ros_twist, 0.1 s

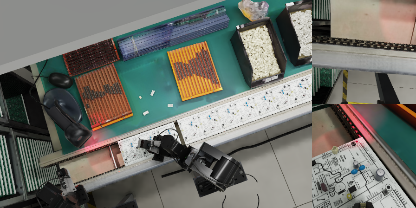R 233 22 13, 42 72 -55, 86 -50 0, 7. L 142 320 104, 17 2 -99, 10 -100 0, 30. Camera 149 -5 1337, 18 -6 -98, -33 -94 0

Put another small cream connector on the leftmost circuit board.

right_twist: {linear: {x: 0.000, y: 0.000, z: 0.000}, angular: {x: 0.00, y: 0.00, z: 0.00}}
right_gripper: {position: 0.002}
left_twist: {linear: {x: 0.000, y: 0.000, z: 0.000}, angular: {x: 0.00, y: 0.00, z: 0.00}}
left_gripper: {position: 0.030}
